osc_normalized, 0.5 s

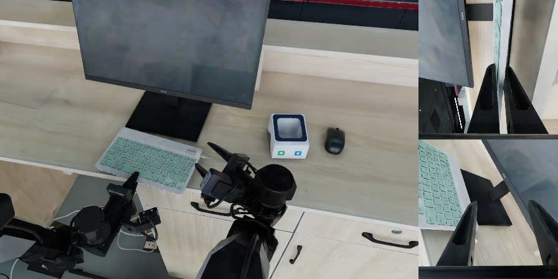R 265 -307 165, 73 69 0, 49 -52 70, 49. L 292 -128 42, 95 -32 -1, -1 2 -100, 7. Camera -124 -321 690, 64 1 -77, 0 -100 -1

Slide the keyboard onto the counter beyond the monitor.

[0.006, 0.010, -0.009, -0.004, -0.002, 0.009, 0.09, 0.160, 0.349, 0.156, 0.008, 0.015, -0.519, 1.00]
